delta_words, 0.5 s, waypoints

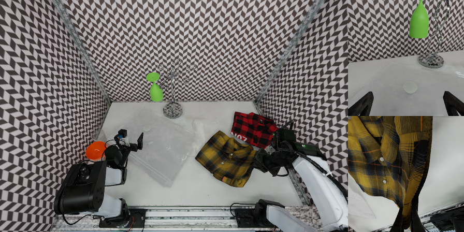R 364 657 238, -21 96 18, 67 28 -68, 9. L -227 653 412, 22 7 97, 98 0 -22, 95. Camera 796, -1 78 63, 100 1 0

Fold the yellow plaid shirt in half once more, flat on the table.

R left 30 up 19 away 26 tipnear 1 tipright 3 close 9 L right 0
